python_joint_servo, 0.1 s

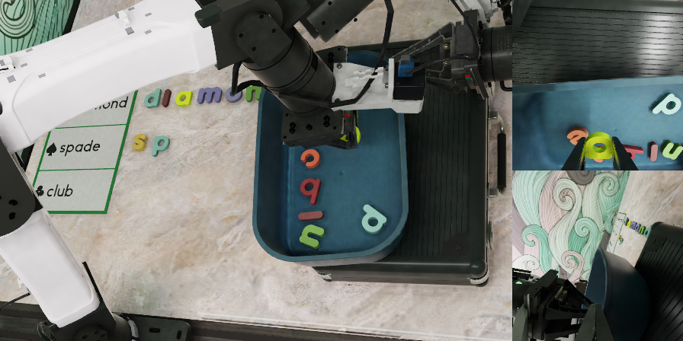R joints 15 115 42 65 -75 68, 320 -48 132, -1 100 -4, 24 -3 -97, 0. L joints -49 107 88 -63 5 37, 241 7 122, 2 -17 -99, -100 -8 0, 23. Camera -121 -205 779, 40 40 -83, 17 -92 -36
right.servo_j([0.260, 2.015, 0.735, 1.137, -1.312, 1.193])
right.gripper.move(0.000)
left.servo_j([-0.852, 1.866, 1.543, -1.102, 0.094, 0.641])
left.gripper.move(0.023)

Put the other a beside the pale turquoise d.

left.servo_j([-0.848, 1.783, 1.596, -1.201, 0.047, 0.393])
left.gripper.move(0.019)
